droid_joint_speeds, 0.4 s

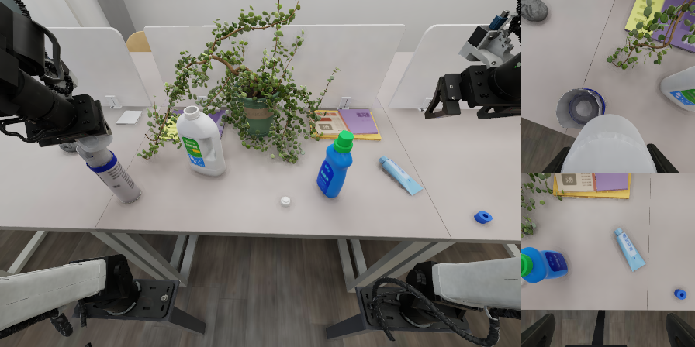R joints -12 77 99 -85 -5 -11, 273 -353 307, 47 -1 -89, 0 -100 1, 94. L joints 10 64 77 -70 -6 -9, 256 375 262, 51 20 -84, 36 -93 0, 61. Camera -86 2 548, 64 3 -77, 3 -100 -1

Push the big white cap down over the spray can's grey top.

[0.00, 0.00, 0.00, 0.00, 0.00, 0.00, 0.00, -0.01, 0.00, 0.00, 0.00, -0.01, -0.01, 0.42]
